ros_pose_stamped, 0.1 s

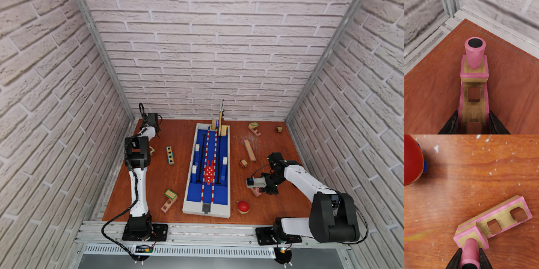R 197 -254 54, -2 25 -97, 100 2 -2, 17. L 614 420 27, 58 43 -69, 61 -80 1, 31. Camera -118 50 890, 63 1 -78, 2 -100 1
right_pose: {position: {x: 0.1971, y: -0.2545, z: 0.0539}, orientation: {x: -0.696, y: -0.707, z: -0.080, w: 0.096}}
right_gripper: {position: 0.0168}
left_pose: {position: {x: 0.6141, y: 0.4203, z: 0.0272}, orientation: {x: -0.871, y: -0.295, z: -0.373, w: 0.122}}
left_gripper: {position: 0.0311}

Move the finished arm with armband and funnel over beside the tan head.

right_pose: {position: {x: 0.1973, y: -0.2545, z: 0.0539}, orientation: {x: -0.696, y: -0.707, z: -0.080, w: 0.096}}
right_gripper: {position: 0.0000}
left_pose: {position: {x: 0.6145, y: 0.4184, z: 0.0264}, orientation: {x: -0.874, y: -0.292, z: -0.369, w: 0.118}}
left_gripper: {position: 0.0000}
